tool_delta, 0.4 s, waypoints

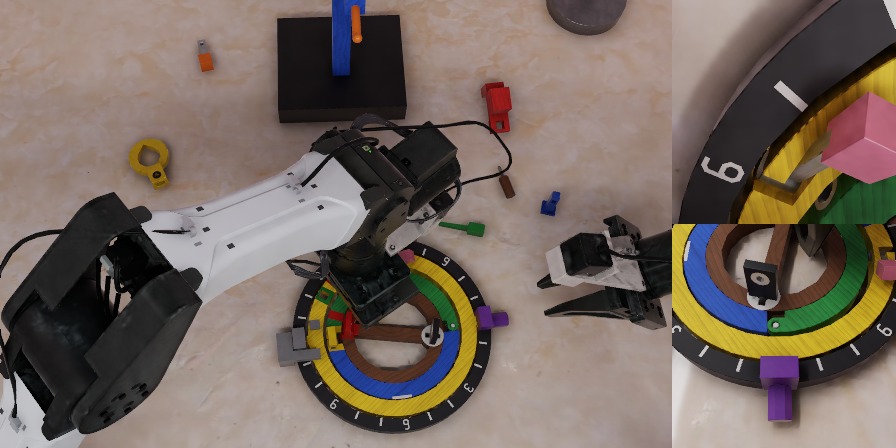R 223 772 244, -77 64 -9, -12 0 99, 28. L 20 828 282, 0 100 0, 57 0 -82, 80. Camera 845, 0 92 39, 100 0 0

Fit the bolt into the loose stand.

R500500500500500500499 L501498501500501499498
